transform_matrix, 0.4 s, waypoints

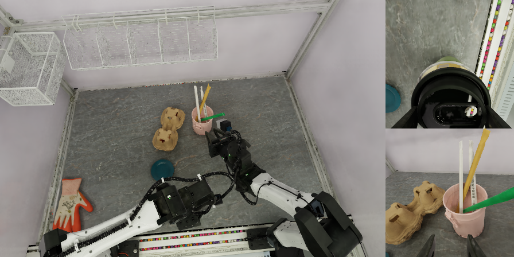R 384 -104 161, 87 40 -29, 35 -91 -21, 35. L 115 1 152, 2 -17 -99, -99 -13 1, 71. Camera 54 -17 895, 43 -2 -90, -9 -100 -2
right matrix: 0.345 0.349 0.871 0.384 -0.083 -0.913 0.399 -0.104 0.935 -0.210 -0.286 0.161; gripper: 0.035
left matrix: 0.128 -0.992 0.016 0.115 -0.978 -0.129 -0.167 0.001 0.167 0.006 -0.986 0.152; gripper: 0.071

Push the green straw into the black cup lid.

right matrix: 0.135 0.107 0.985 0.408 -0.378 -0.914 0.151 -0.127 0.916 -0.393 -0.083 0.167; gripper: 0.034
left matrix: 0.121 -0.992 0.027 0.114 -0.972 -0.124 -0.200 -0.003 0.202 -0.002 -0.979 0.159; gripper: 0.067
